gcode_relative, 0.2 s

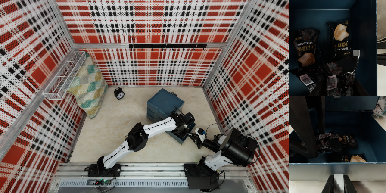R 216 -292 39, 61 70 -37, 74 -67 -2, 14. L 229 -218 62, 10 -35 -93, -73 -66 17, 40. Camera -120 49 895, 64 0 -77, 0 -100 0

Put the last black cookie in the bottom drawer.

T1 G91 G1 X0.0 Y0.0 Z0.0 A0.0 B0.0 C0.0 S0.0
T2 G91 G1 X0.4 Y-0.3 Z-1.3 A-0.2 B-0.1 C0.0 S39.2
